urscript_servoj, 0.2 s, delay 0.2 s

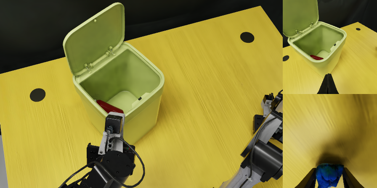R joints -57 104 66 -48 -1 -30, 185 -500 20, 6 -2 -100, -46 -89 -1, 46. L joints -67 61 76 -46 -34 -18, 206 -9 356, 79 -44 -42, -49 -87 -1, 0. Camera -80 32 1054, 46 -16 -87, -32 -95 0
servoj([-0.9971, 1.8131, 1.1451, -0.8369, -0.0261, -0.5283]) # right
rq_move(128) # right
servoj([-1.1688, 1.0630, 1.3316, -0.7966, -0.5855, -0.3187]) # left
rq_move(255) # left

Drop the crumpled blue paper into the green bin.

servoj([-0.9971, 1.8131, 1.1392, -0.8338, -0.0261, -0.5283]) # right
rq_move(165) # right
